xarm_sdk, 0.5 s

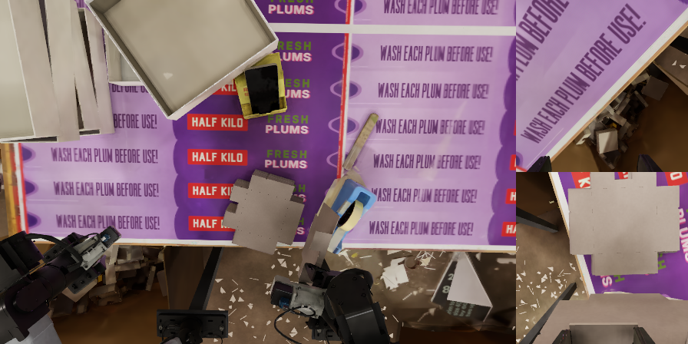R 288 -58 265, 10 36 -93, 96 -27 0, 39. L 297 415 177, 0 0 -100, -78 -63 0, 56. Camera 576 43 846, -14 0 -99, 2 -100 -1
right.set_servo_cartesian([288.5, -57.9, 264.8, -179.8, -21.8, 74.2])
right.set_gripper_position(359)
left.set_servo_cartesian([297.4, 414.7, 176.8, -180.0, 0.2, -50.8])
left.set_gripper_position(512)

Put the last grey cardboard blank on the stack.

right.set_servo_cartesian([297.5, -38.6, 205.9, -179.6, -6.8, 75.3])
right.set_gripper_position(262)
left.set_servo_cartesian([297.3, 414.7, 176.9, -179.9, 0.2, -50.8])
left.set_gripper_position(513)
